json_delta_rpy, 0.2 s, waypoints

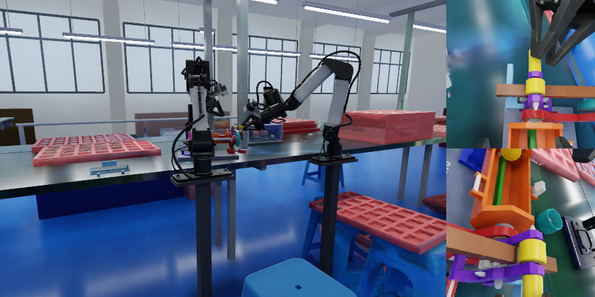R 291 -22 147, 56 71 -43, 74 -19 64, 25. L 355 71 203, -26 -70 -67, -96 26 11, 44. Camera -882 649 288, 89 -42 -18, -43 -90 0

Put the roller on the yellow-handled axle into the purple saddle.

{"right": {"position": {"x": -25.8, "y": -23.7, "z": 7.4}, "rotation": {"roll": -0.4, "pitch": 1.8, "yaw": 1.0}, "grip": 0.28}, "left": {"position": {"x": -11.0, "y": 3.7, "z": 0.1}, "rotation": {"roll": 1.1, "pitch": 3.4, "yaw": 0.0}, "grip": 0.48}}
